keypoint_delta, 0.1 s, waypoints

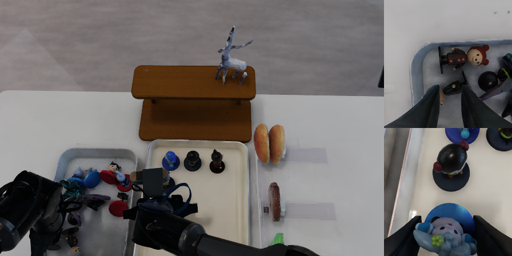R -100 821 305, -3 88 48, 100 -1 7, 45. L -322 764 232, -23 97 2, 9 0 100, 19. Camera 866, -4 85 53, 100 4 0

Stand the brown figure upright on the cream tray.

R499498501542498505452500499 L499504493498500500497498491
